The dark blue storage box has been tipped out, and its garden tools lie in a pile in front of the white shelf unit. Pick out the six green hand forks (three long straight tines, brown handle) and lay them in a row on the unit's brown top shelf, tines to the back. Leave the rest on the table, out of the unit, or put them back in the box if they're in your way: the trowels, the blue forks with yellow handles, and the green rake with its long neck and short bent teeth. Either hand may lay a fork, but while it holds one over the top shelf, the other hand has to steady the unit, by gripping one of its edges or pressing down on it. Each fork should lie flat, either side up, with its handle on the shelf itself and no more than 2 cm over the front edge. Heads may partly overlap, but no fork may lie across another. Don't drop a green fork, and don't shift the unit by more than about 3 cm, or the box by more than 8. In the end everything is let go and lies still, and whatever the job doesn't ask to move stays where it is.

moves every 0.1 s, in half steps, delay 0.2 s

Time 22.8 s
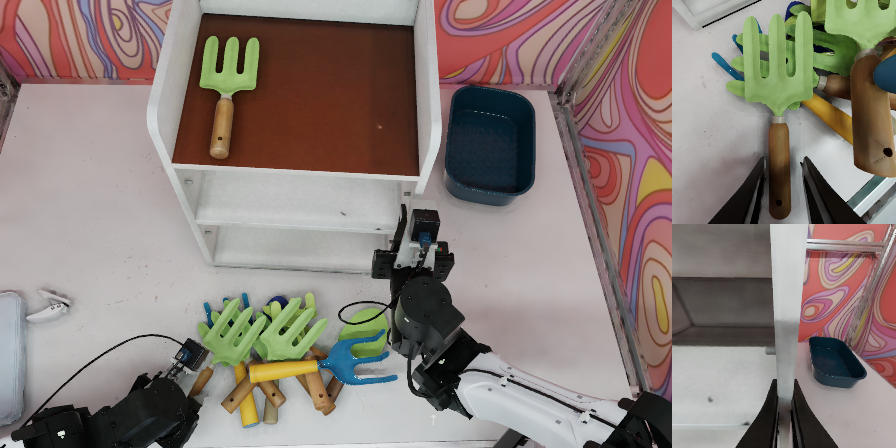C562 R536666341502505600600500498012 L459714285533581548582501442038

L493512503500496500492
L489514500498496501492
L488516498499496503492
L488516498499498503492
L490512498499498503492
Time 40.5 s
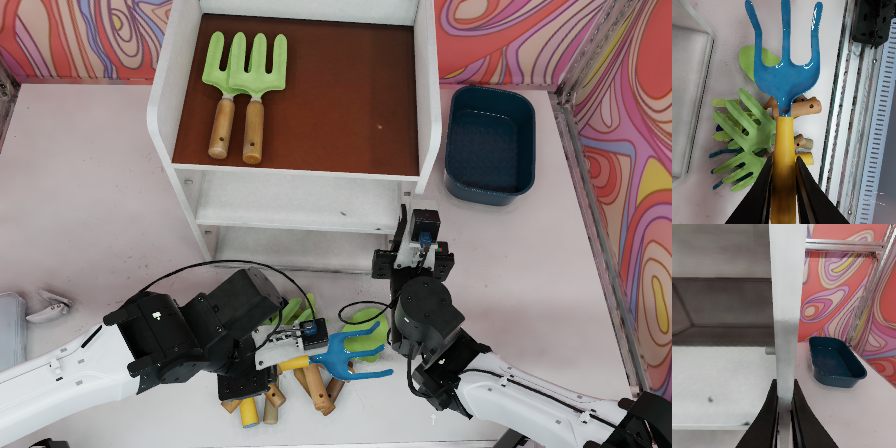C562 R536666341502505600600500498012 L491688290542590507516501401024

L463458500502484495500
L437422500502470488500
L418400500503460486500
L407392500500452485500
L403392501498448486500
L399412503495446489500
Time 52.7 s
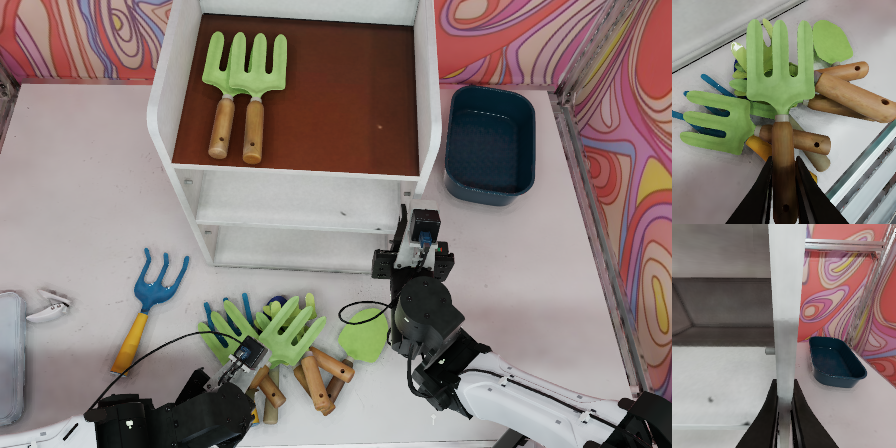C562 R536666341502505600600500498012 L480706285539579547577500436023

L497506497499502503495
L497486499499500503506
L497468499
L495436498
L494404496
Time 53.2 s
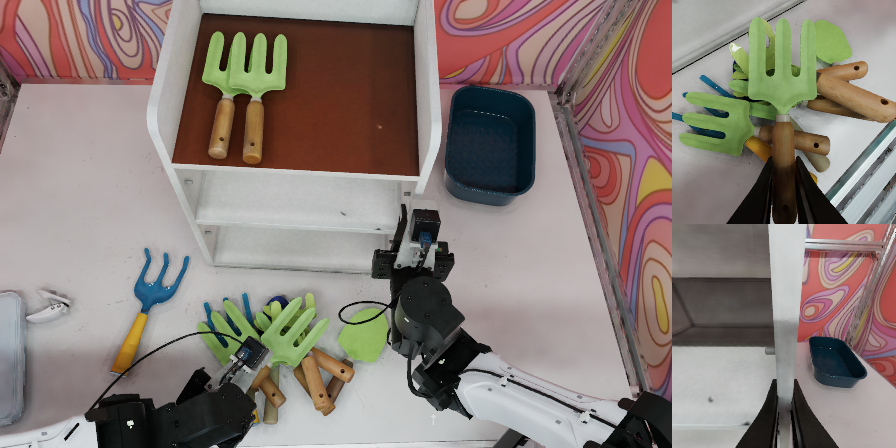C562 R536666341502505600600500498012 L480706285539579547577500436022

L496376495
L491370493
L483394490
L476418490
L475446493500494504500
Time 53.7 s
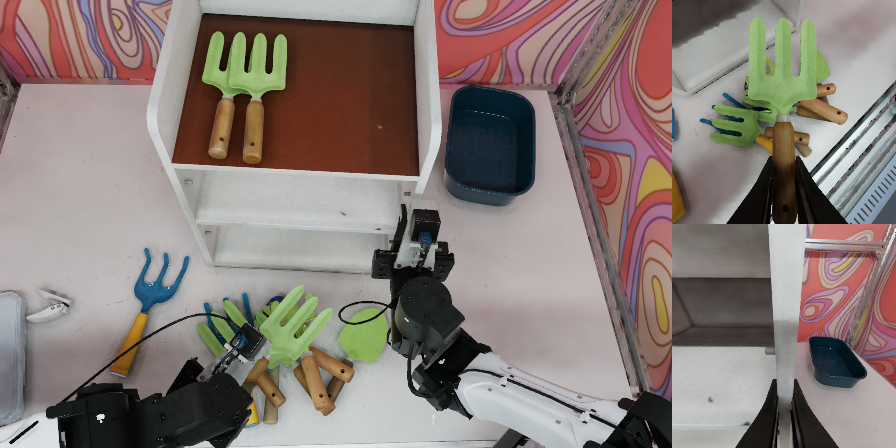C562 R536666341502505600600500498012 L481689285541579546576499435022

L480458498501494502500
L487466501502494499500
L493468505504494494500
L499468507505494491500
L502468506505494491500
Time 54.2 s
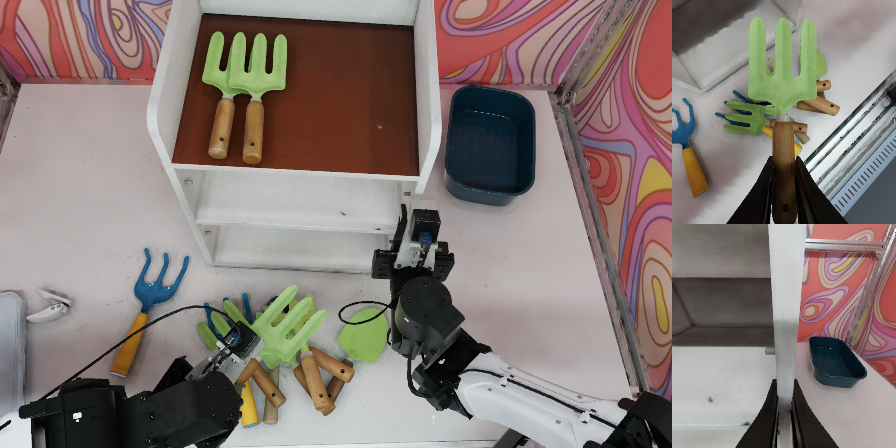C562 R536666341502505600600500498012 L478683283536582544575502434022

L503468507505494491500
L503468507504494490500
L503470507505494491500
L500480506504494494500
L500490504
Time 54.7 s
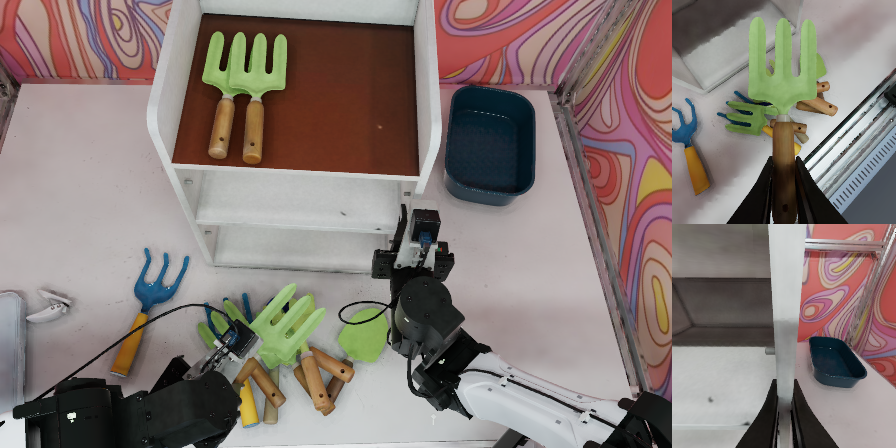C562 R536666341502505600600500498012 L478681283537581544576501435022

hold
hold
hold
hold
hold
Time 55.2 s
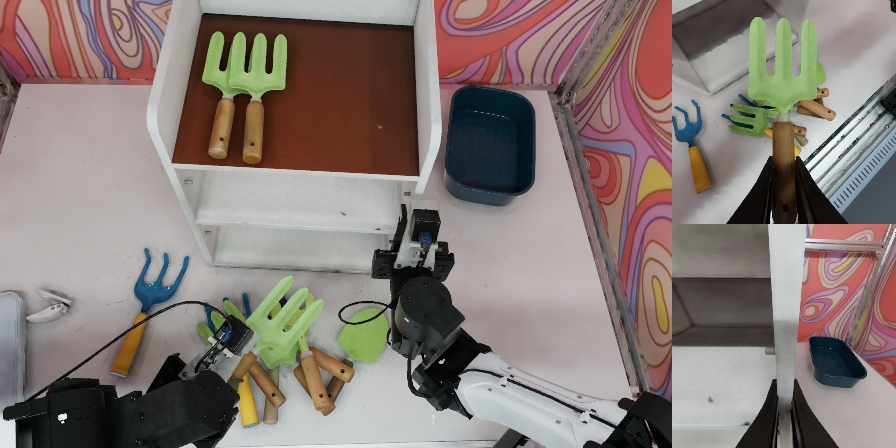C562 R536666341502505600600500498012 L478679284538580547577500437022

L507474506506496498508
L509448511511490495500
L514410522520480492500
L512388530527472491500
L507380538529466492500
L502380542530462494500
L499388555531460496500
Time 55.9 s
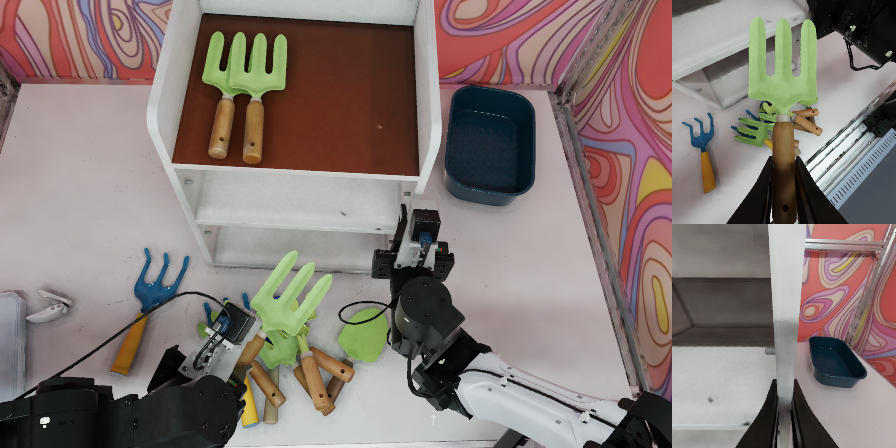C562 R536666341502505600600500498012 L482663286540572557582500442022

L498392564530460499500
L499404581527460502500
L502412594523460503500
L500436600516464506500
L502456594510470509500
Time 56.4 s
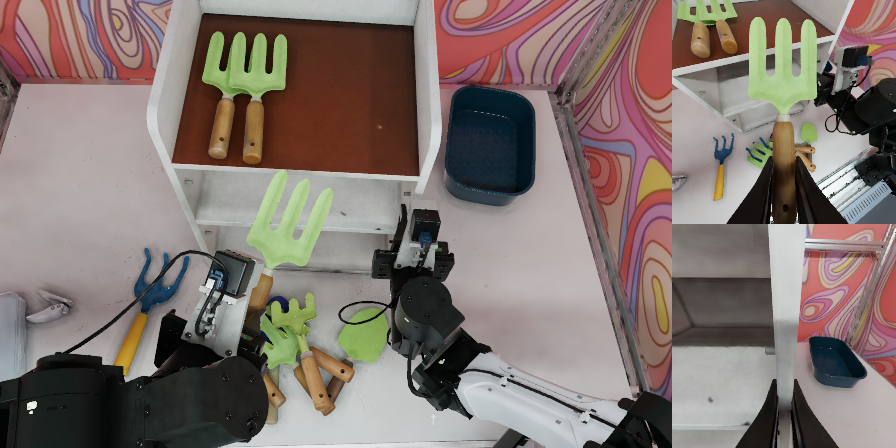C562 R536666341502505600600500498012 L487637296531557576592501461022

L505472585506478510500
L507482584505482511500
L508486588503484512500
L511490589500486511500
L513492590498488512500
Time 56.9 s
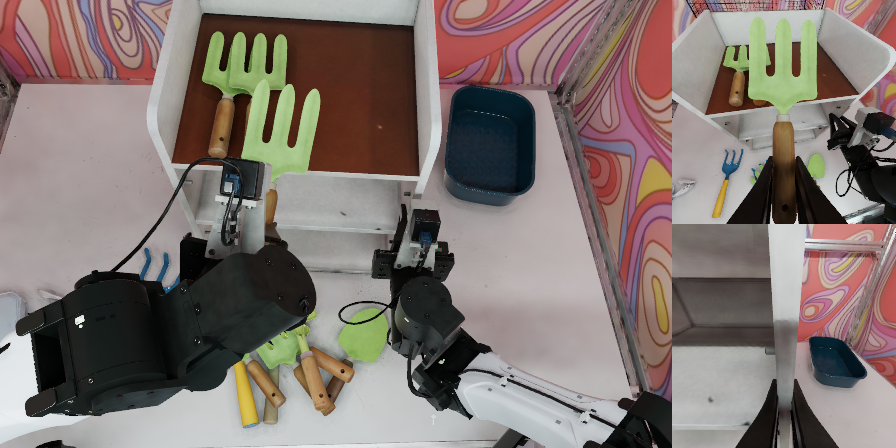C562 R536666341502505600600500498012 L489626315515552584598501481022

L516496586496490512500
L517500584494490511500
L517512584492492512500
L513524583492492512500
L510534576490494513500
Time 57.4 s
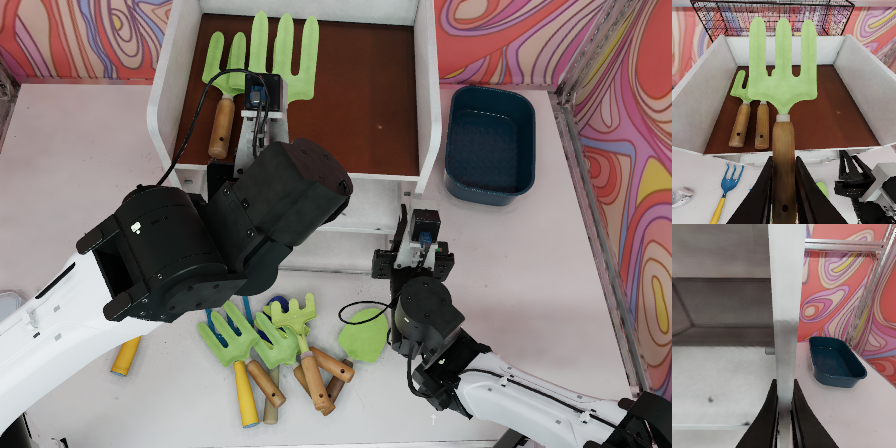C562 R536666341502505600600500498012 L493621333505550586600502494022

L508548557490498513500
L507558538491502510500
L505560524493504509500
L507548521495506504500
L504512516501504497500
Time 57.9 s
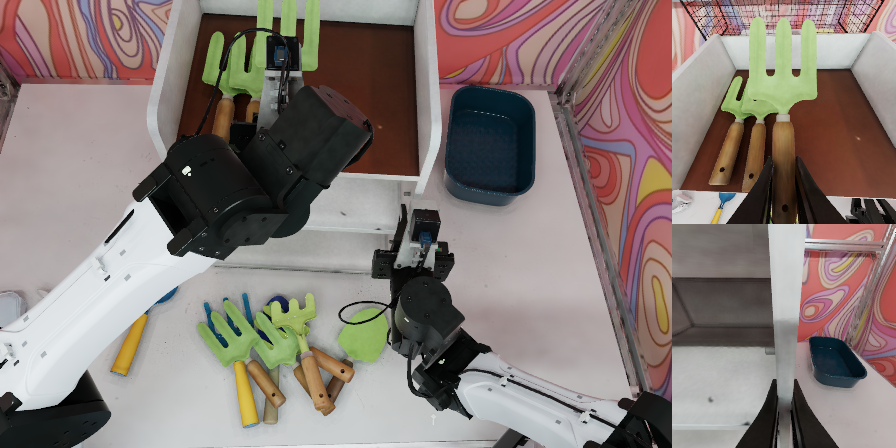C562 R536666341502505600600500498012 L494627345497554584600507499022

L500500511504504494500
L499506507502504495500
L498512505
L498516505
L498522505
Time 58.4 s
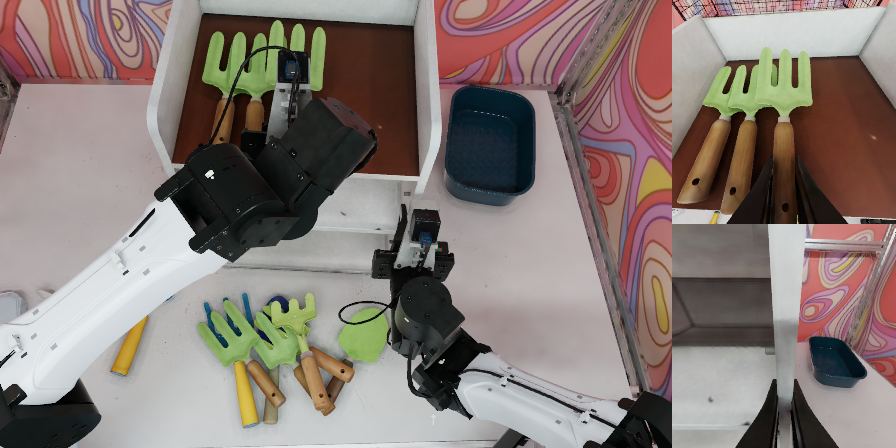C562 R536666341502505600600500498012 L495632347497554584600508499022

L498526505
L498526505497504503500
L499524503495504504500
L499522503495504504500
L496520502493504505500
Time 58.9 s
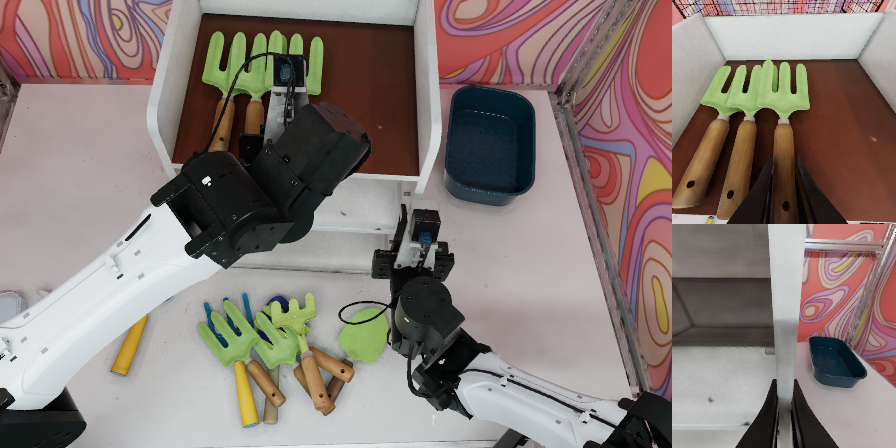C562 R536666341502505600600500498012 L495633348498552585600505499022

L496520502493504505500
L496520502493504505500
L498520501495504504500
L498520501495504504500
L498518501494502507500
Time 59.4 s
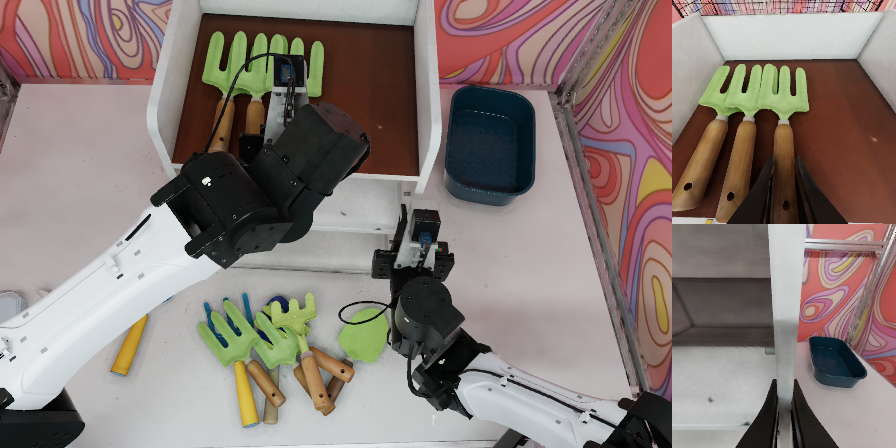C562 R536666341502505600600500498012 L495633348499552585600505498022

L497518499494502507500
L497518499494500507500
L497518499494500507500
L502496499498500505514
L504476498502500506512
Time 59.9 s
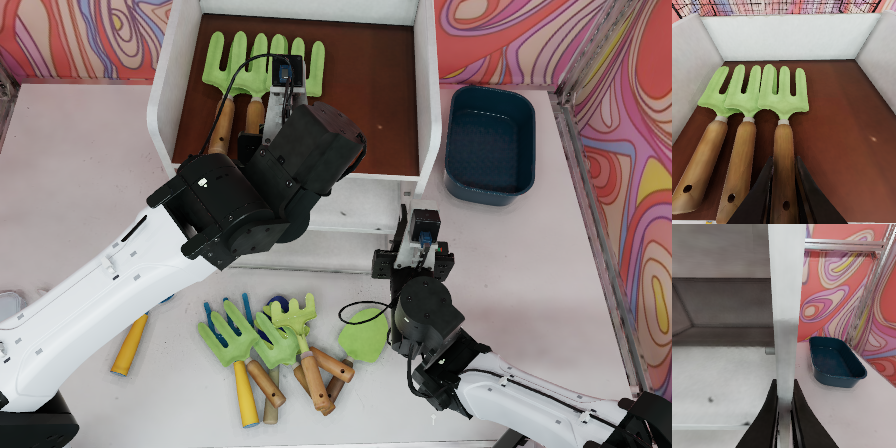C562 R536666341502505600600500498012 L495633348500552586600505497022

L506448504514500503506
L506424508528498499500
R500502500499500498524 L505406511538498497500
R500502500499500498524 L504390514544496492500
R499496477502500495515 L499386483547496489500
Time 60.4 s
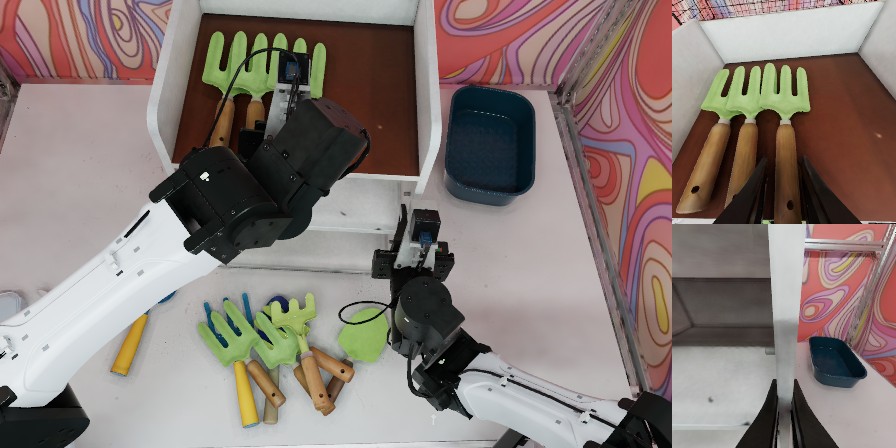C562 R536666341502506600600501498016 L494632348498552585599512496034

R496480454507500497500 L496386450547496487500
R498474453508502499500 L494392444541496485500
R497472451502502499500 L488404436535494479500
R495480452493502499500 L480432430528490480500
R488490444485498495500 L477458419521490483500
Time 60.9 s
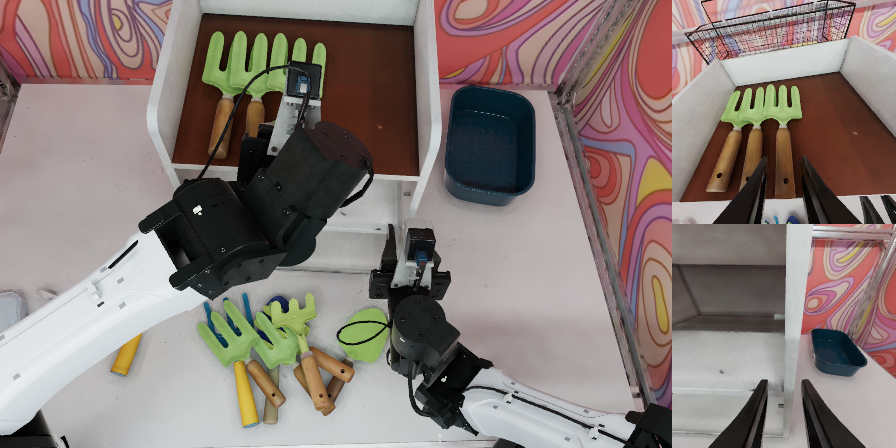C562 R534670334500510600600500500035 L496624343499538592599516494034

R493490462489500494500 L483458438520490481500
R492492471486500493500 L469476461521490476500
R487492475484500494500 L450500479522490476500
R478488468481496495500 L439518484524492475500
R484480476486498497500 L458488492525492470500
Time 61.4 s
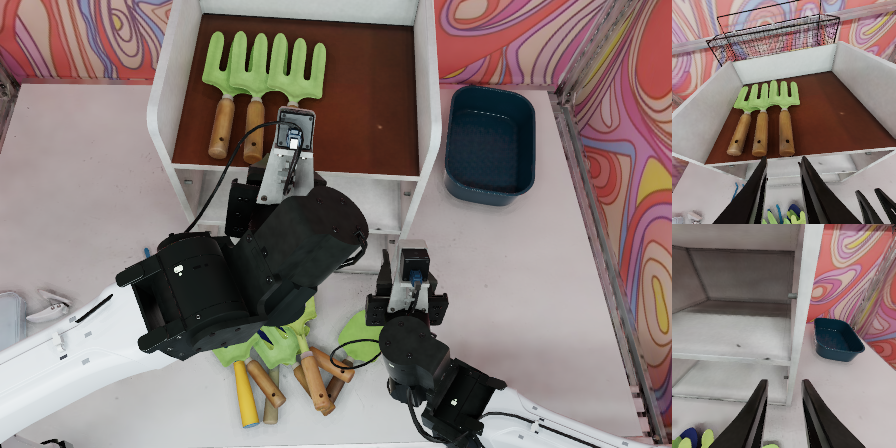C562 R532672325497521598600497504035 L493626331499534594598518494034

R487486475486498497500 L465478495529494466506
R486490471483498496500 L466482497529496466506
R479488465481494497500 L452508494529496471500
R484482476487496499500 L464486497527496471500
R484490476483496496500 L470482500528498469500
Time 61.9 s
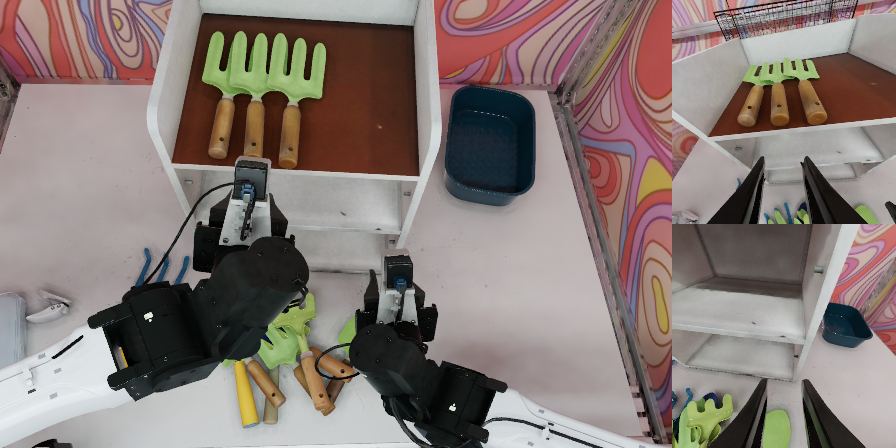C562 R527675319493535593599495509035 L483640328499530596598517495039

R478496472481494495500 L471486497528500469500
R468494465477490497500 L458506493527500471500
R473490472484490498500 L472490494525500472500
R475492471482492499500 L475486497526500470507
R474494469480490498500 L472490496528502469507
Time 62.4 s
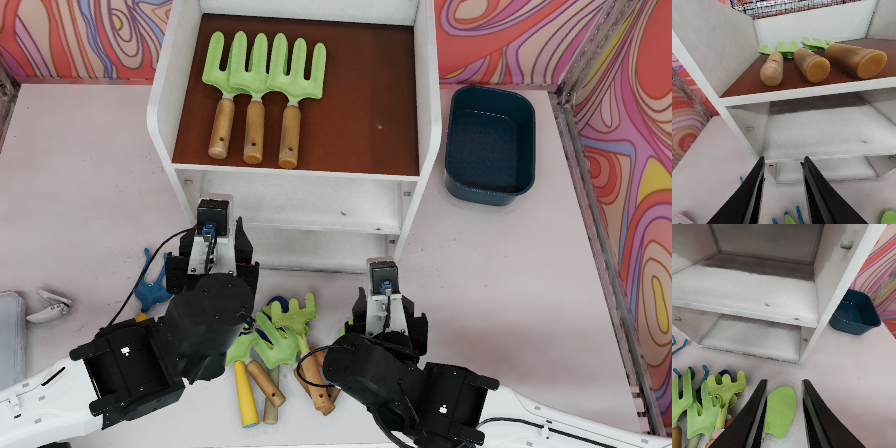C562 R524677313492548587599494513035 L473652327499524597599515497039

R466494464478488498500 L458508493527502471500
R471490473483490501500 L470492495525502472500
R471492473482490499505 L475486497526502470500
R470494469480488499505 L474488495528504469500
R462492466478486498500 L460506493529502471500
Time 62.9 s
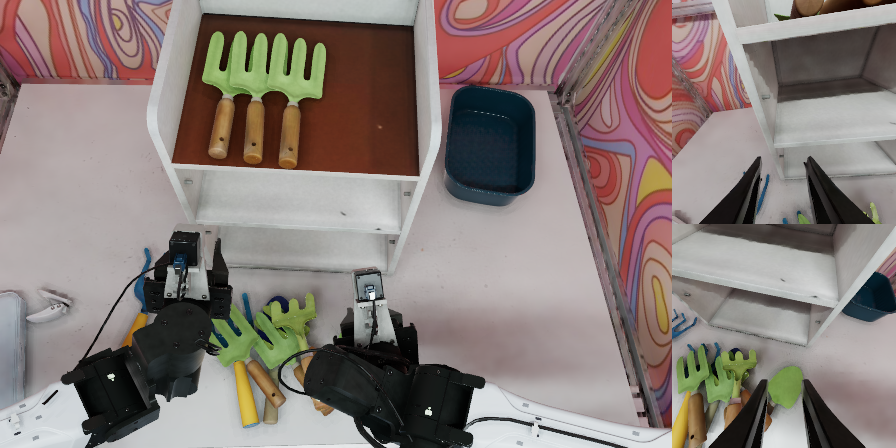C562 R520679306490561579598494517036 L465664325501519598599513497046

R469490472483488501500 L472490494527502471500
R463494463476486499500 L493458499525502472500
R457500453469484498500 L508436503525504470500
R461494462476484499500 L510440502520502475500
R462498460474484500500 L505448502518500480500
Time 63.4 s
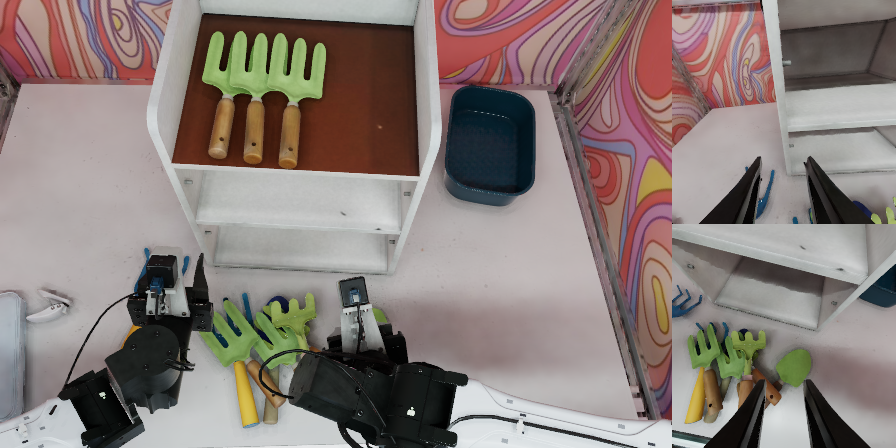C562 R516682300488573568597495523039 L458672324502513599599509496046

R466498460476484499500 L504454500516500480500
R460496460474484500500 L504454500516500480500
R464490471484486502500 L503460501513500484500
R470488475486486502500 L502468499510500487500
R471488477488486503500 L502478499507500491500
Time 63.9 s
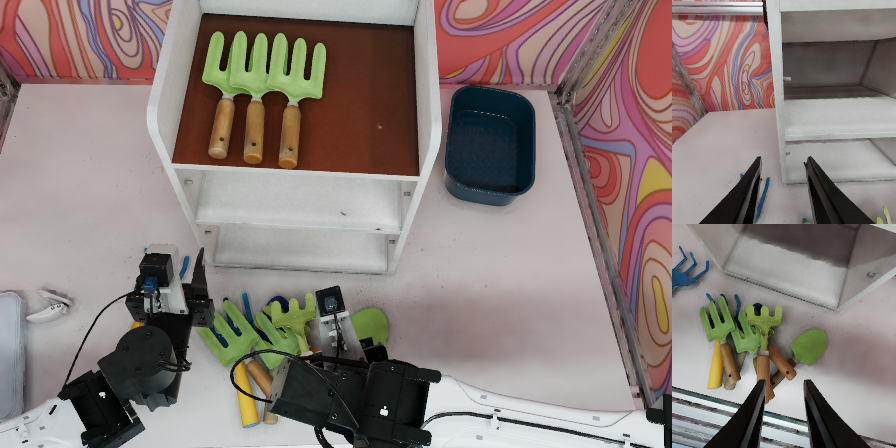C562 R511685292487584552596497528039 L459669325504509600600504496046

R468486481488486503500 L502486499505500496500
R469486483491486504500 L500494500
R470484484491486504500
R470484484493488503500
R470484484493488503500
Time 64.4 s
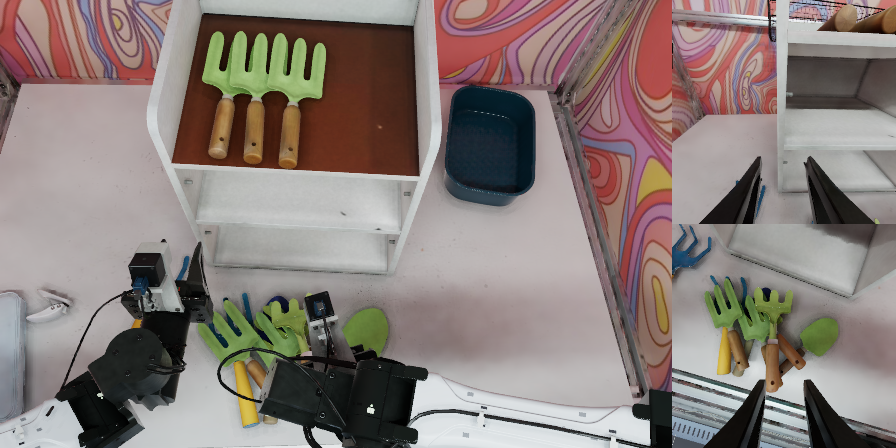C562 R509687288487589543595499531039 L459665325504504600600499496046

R471484488495488504500
R477482492498488505500
R480480498500490506500
R480478499502490506500
R479478502504490505500
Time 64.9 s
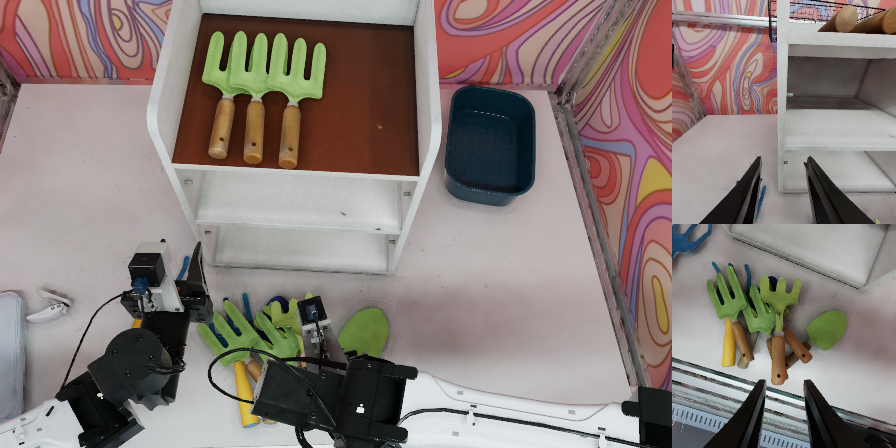C562 R507688286487592538595500533039 L459665325503504600600499497046

R479478502504490505500
R482480503504490505500
R490490502503492503500
R496496502503494501500
R496496502
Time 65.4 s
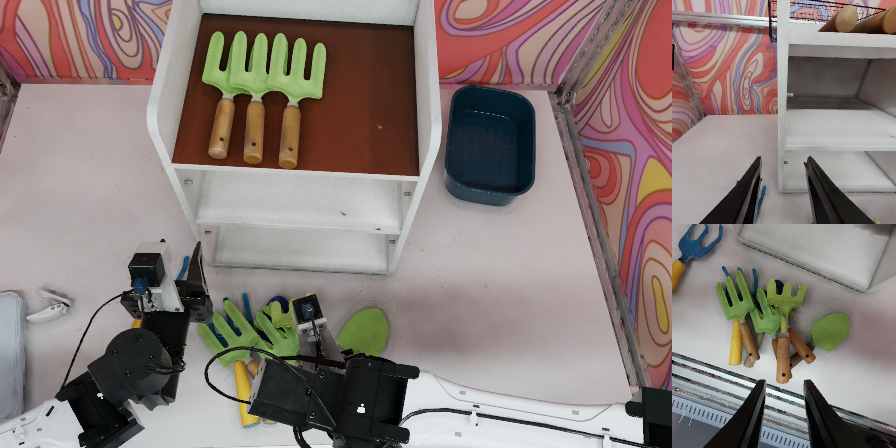C562 R505685286485591538594502534039 L459665325503504600600499497046

R496496502
R498496501
R498496501
hold
hold
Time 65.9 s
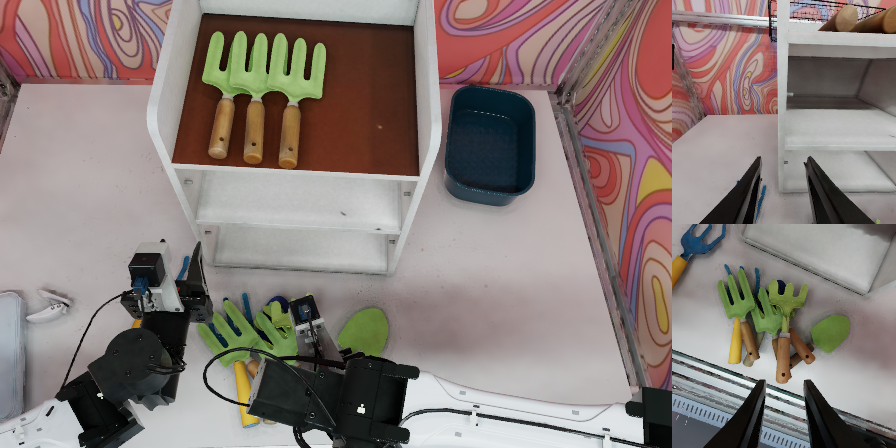C562 R505685286484591538593501537039 L459665325503504600600500497046

hold
hold
hold
hold
hold
hold
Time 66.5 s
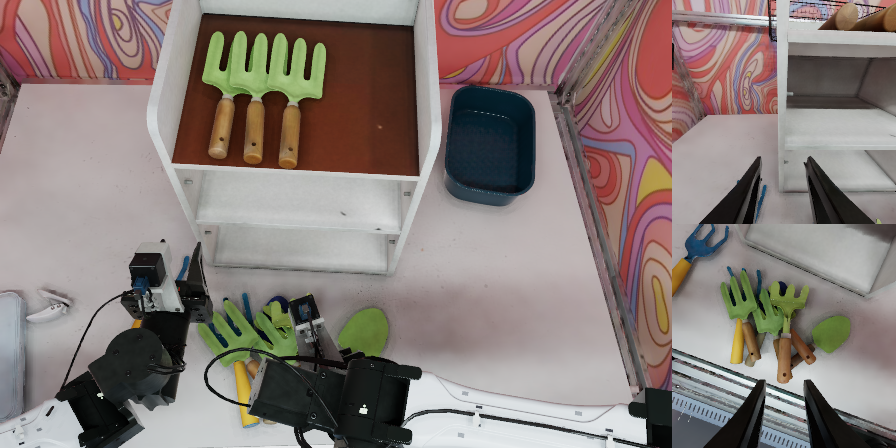C562 R505685286483591538593502537039 L459665325503504600600500497046

R501522502
R498544501500504500500
R500574500499506498500
R500592500501510497500
R497580503501510497500
R494568507500508500500
R491556510501506502500
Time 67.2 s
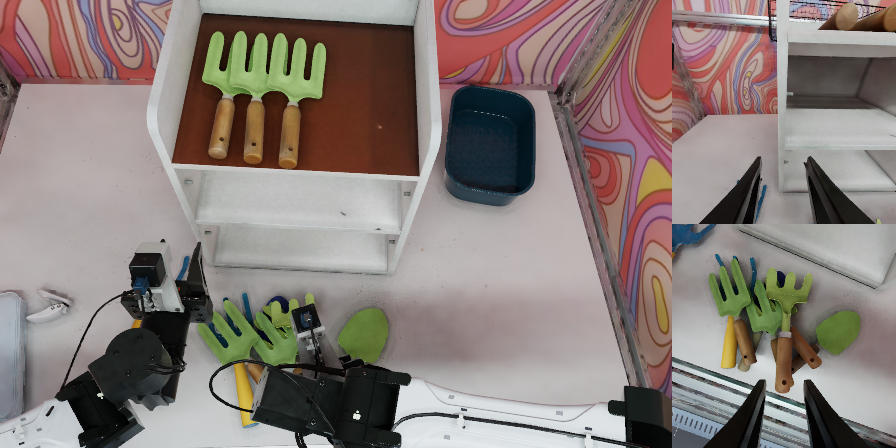C562 R505694285485591538593501536039 L459665325503504600600500497046

R494554511
R498556512
R502542510501504497495
R504528509501504497495
R506518508501504497492
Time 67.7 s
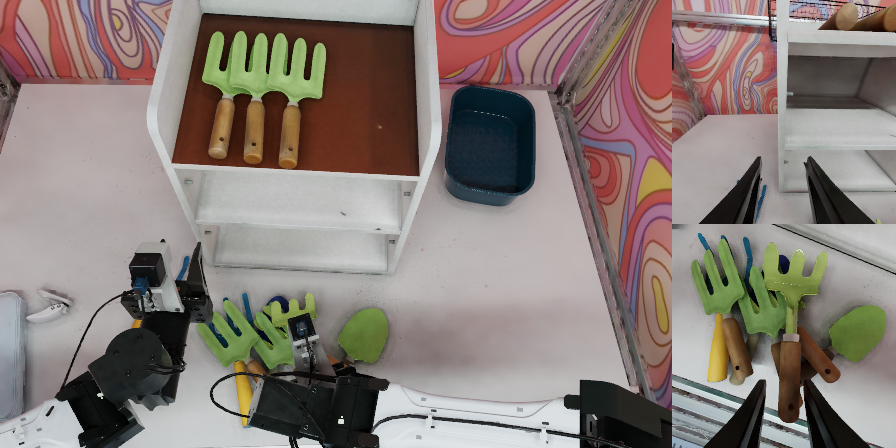C562 R503703286484591538594502535038 L459665325503504600600500497046

R509518507500504496492
R513520505500504494492
R515520505500504494492
R515516505500504494492
R510510502500502496492
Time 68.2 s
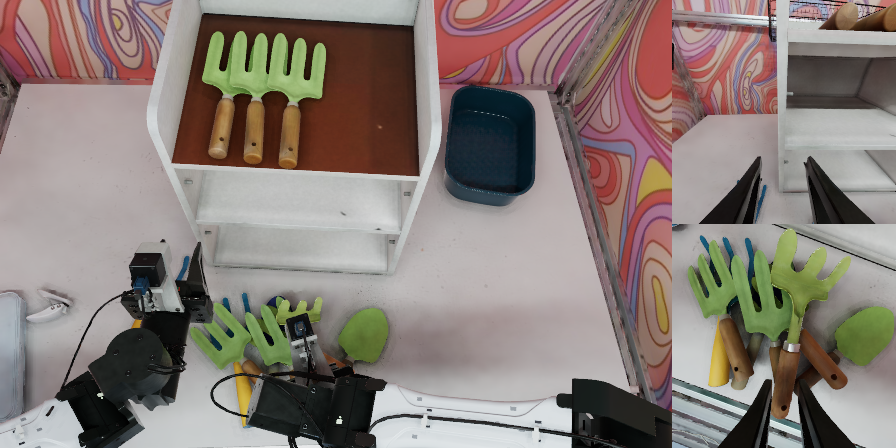C562 R502704286483590539594503534026 L459665325503504600600500497046

R507506501499502498492
R506506500499500498492
R508506499498500496493
R508506499498500496495
R508504499498500496495
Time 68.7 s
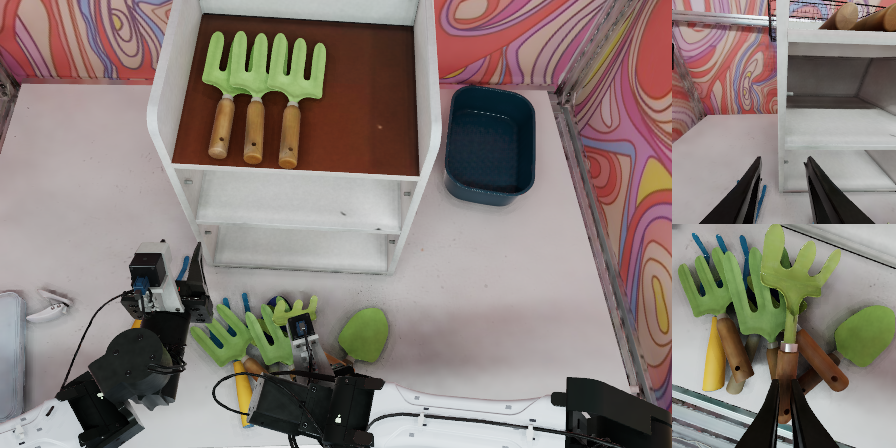C562 R502705287483590539594503533011 L459665325503504600600500497046

R507504497498500496495
R506504498
R505502496
R505502496
R505502496
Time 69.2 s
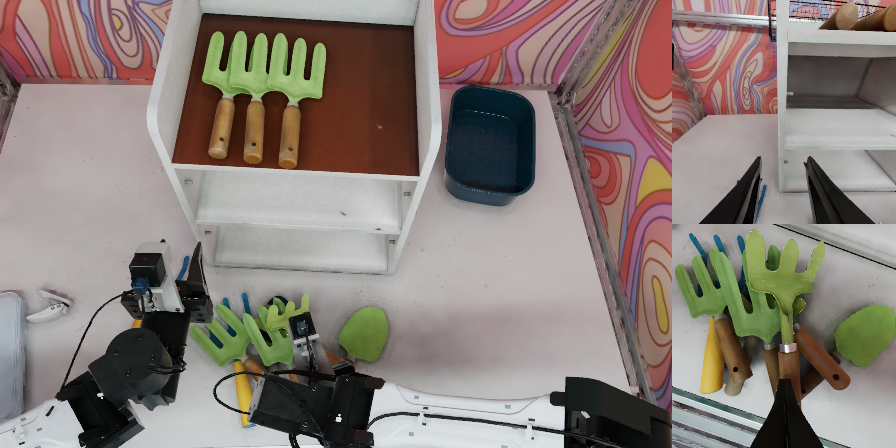C562 R503705287483590540594503533000 L459665325503504600600500497046

R504480498
R504458498
R505440491
R499424487
R490426487502500510500
R486438488503500512500
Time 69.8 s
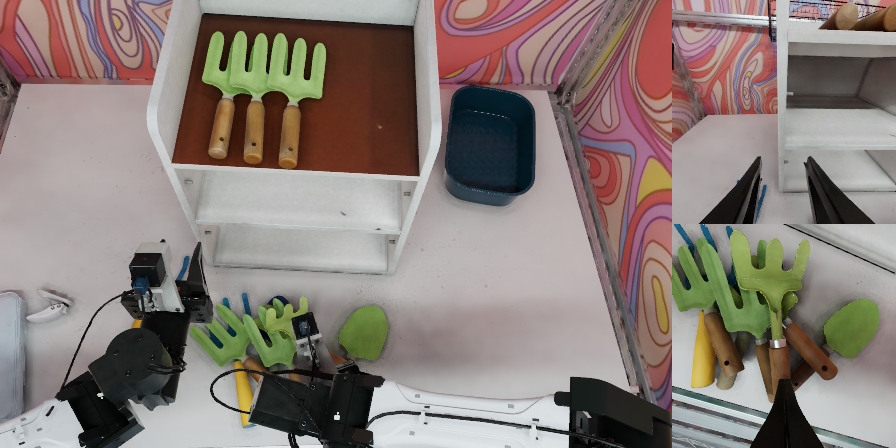C562 R506703286489592538594497533000 L459665325503504600600500497046

R484456492503500512500
R481466497503500512500
R475468502504500514500
R471466503504498516500
R469466504505498517500
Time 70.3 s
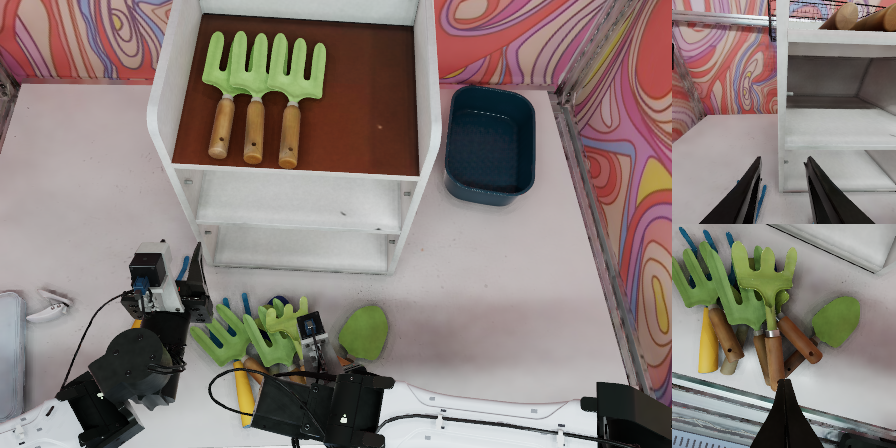C562 R508698284492592537595496532000 L459665325503504600600500497046

R469466504505498517500
R473470503504498516500
R479480502503498512500
R487492501
R494498500
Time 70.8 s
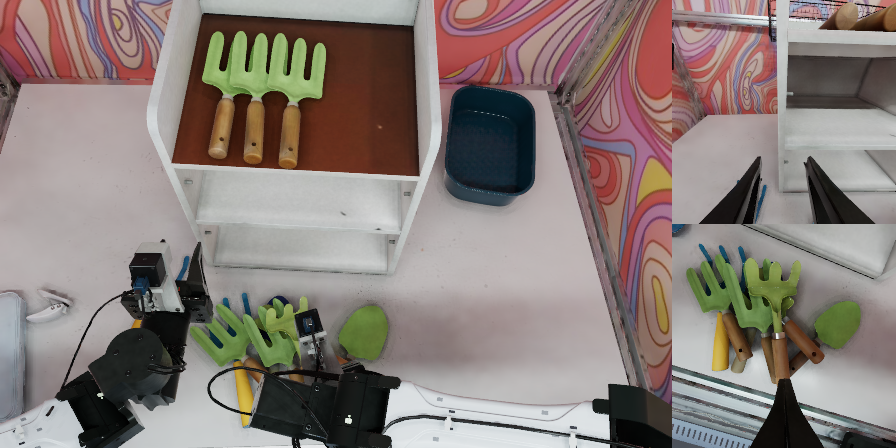C562 R506695285487591538595500532000 L459665325503504600600500497046

hold
hold
hold
hold
hold
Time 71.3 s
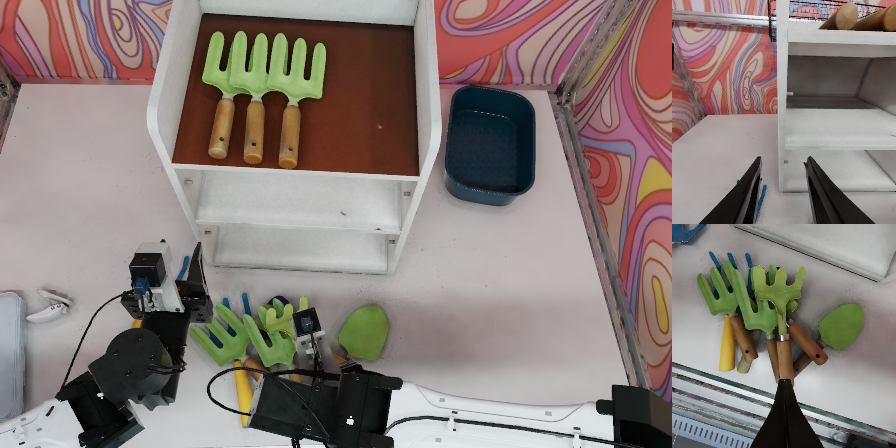C562 R505694285485591539595502533000 L459665325503504600600500497046

R501504502500498506508
R502506504500496515508
R504514505499494529516
R508522503496490536512
R502528504493486542518
R490524502494484548512
R478534500494480548515
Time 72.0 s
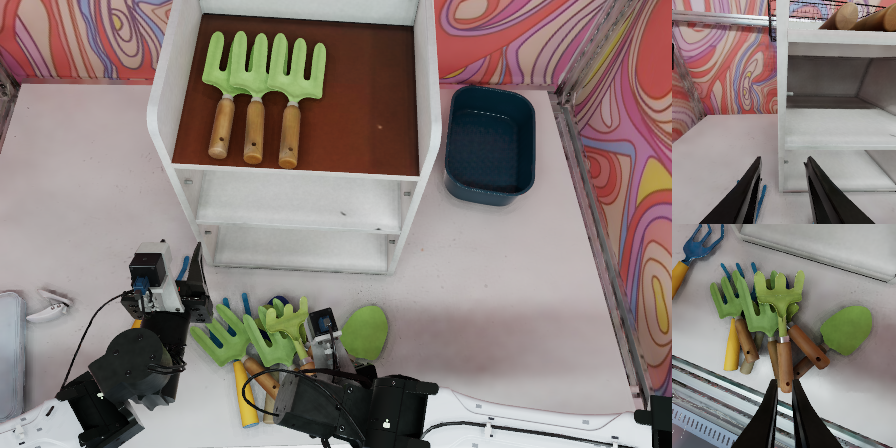C562 R507695286472587540593515534018 L459665325503504600600500497046

R472544501494480548509
R464550502495482535505
R457550501497486525500
R453538502499488518500
R462536503499490513500
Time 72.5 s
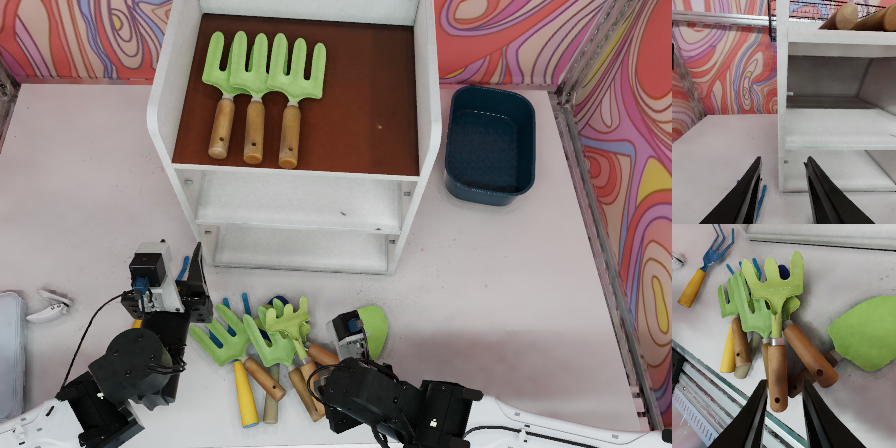C562 R508705287451580535586535538035 L459665325503504600600500497046

R476522499498492512500
R485512500499494509500
R492508497499494507495
R497512497497496503495
R502516495496496500492
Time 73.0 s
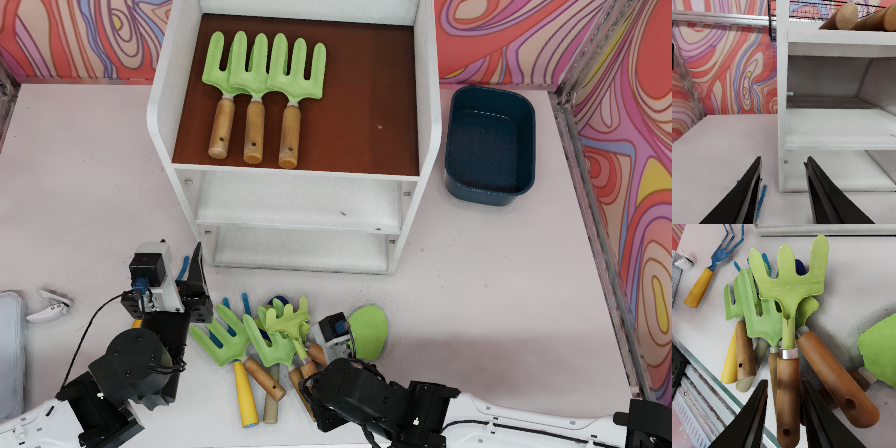C562 R503708288446576535582540540035 L459665325503504600600500497046

R502514495496496500492
R501512493496496500492
R500508494498496501492
R500506496498496501492
R501506497499498498495
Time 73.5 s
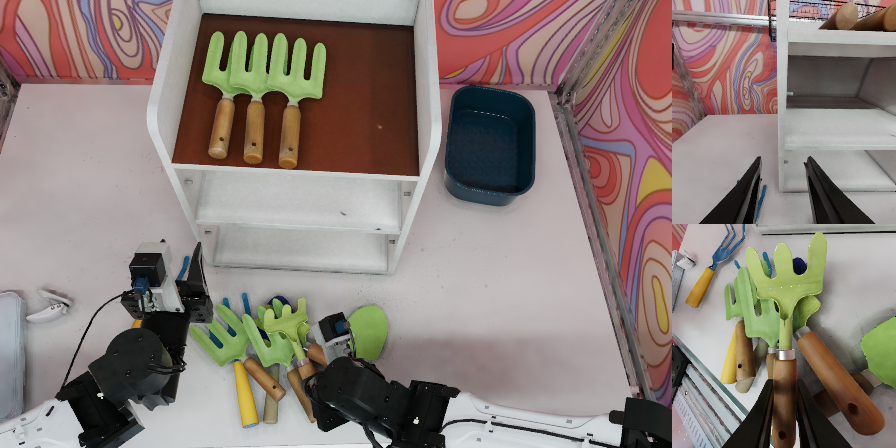C562 R503709288445576534581541541023 L459665325503504600600500497046

R504506498498500496495
R506490498498500496506
R506476498
R508450492
R503422492
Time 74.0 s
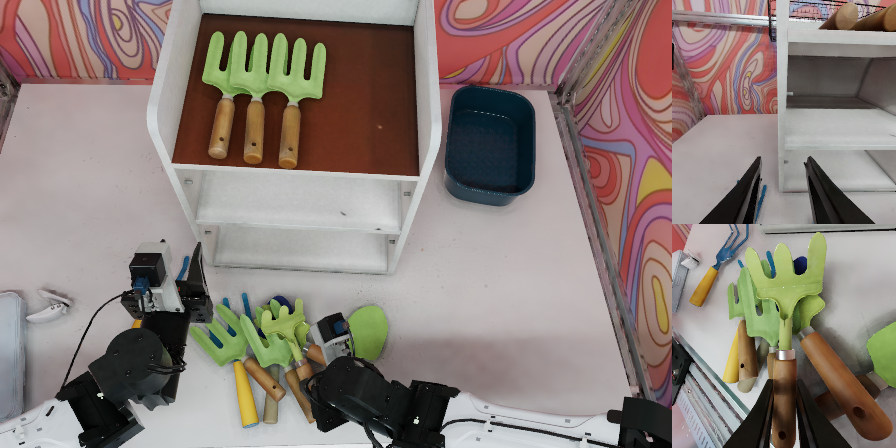C562 R503709287444576532581542542023 L459665325503504600600500497046

R499412492
R501420491
R506448489
R508464494
R504472500502506499500
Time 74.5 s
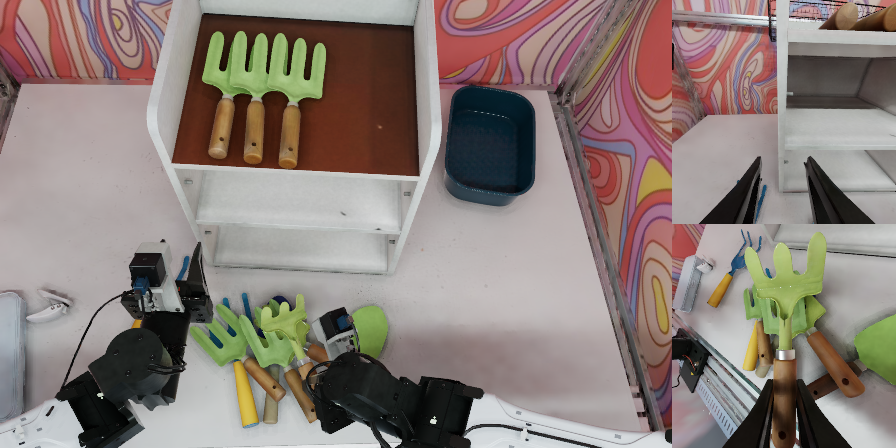C562 R504699285444577531580542543023 L459665325503504600600500497046

R498470505503508503500
R492468508505508507500
R489466511504508509500
R489464511505506511500
R488464512506506510500
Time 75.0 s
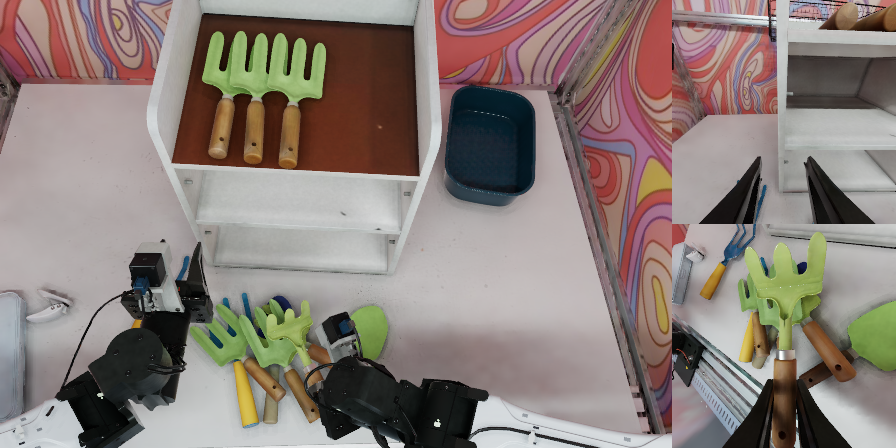C562 R506699284447580529582539543023 L459665325503504600600500497046

R489468511506506508500
R493480509504504505500
R497494503
hold
hold
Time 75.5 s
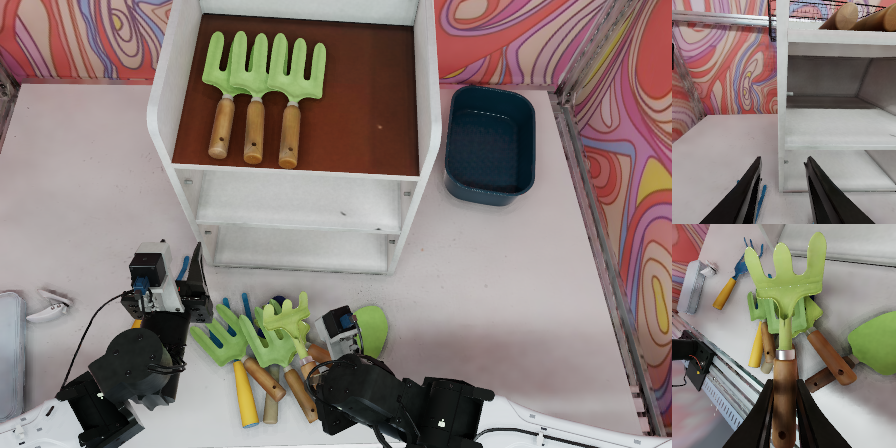C562 R504695285445577533581541541023 L459665325503504600600500497046

hold
R529498501498504496500
R556494505498510494507
R582492509497516493500
R598498511495518489500
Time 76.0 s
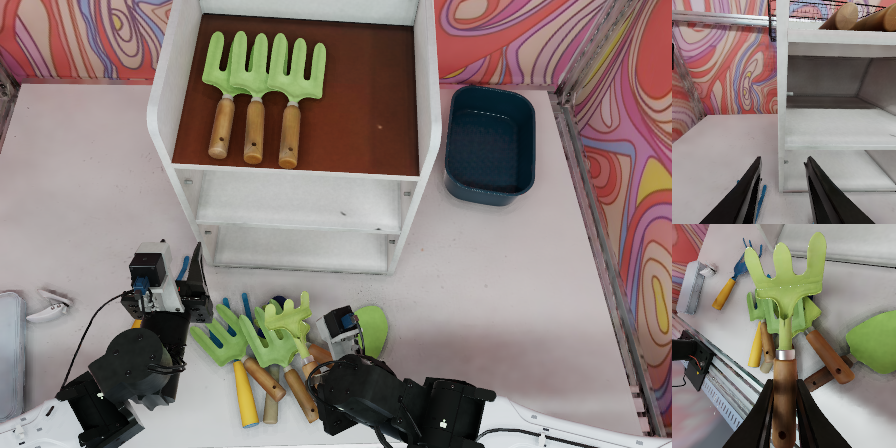C562 R505694285445576533581541541023 L459665325503504600600500497046

R607514508492518482500
R582526500492512480500
R582530494489508479500
R586528494489508479500
R600522500489512479500
